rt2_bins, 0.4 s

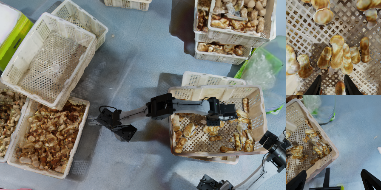R 279 -362 679, 46 -2 -89, -3 -100 1, 95. L 292 -94 421, 10 -15 -98, -85 -53 0, 40. Camera -241 -17 2209, 24 16 -96, 56 -83 0

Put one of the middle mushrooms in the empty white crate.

0 128 128 128 128 128 128 0 126 123 122 128 128 126 150
